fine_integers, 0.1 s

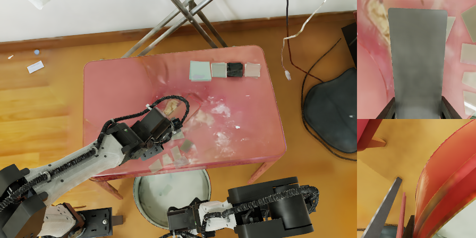R -16 -72 -95, -1 -2 -100, 74 68 -2, 4. L 231 65 56, 32 -11 -94, -89 -36 -26, 52. Camera 3 -9 856, 33 -3 -94, -11 -99 -1
-1625,-7198,-9540,12642,28721,-320,384,23082,6478,5625,-24639,17172,-5034,5166

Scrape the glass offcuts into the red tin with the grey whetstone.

-1606,-7195,-9530,12633,28715,-307,0,26476,3795,6633,-23258,19960,-5415,1055
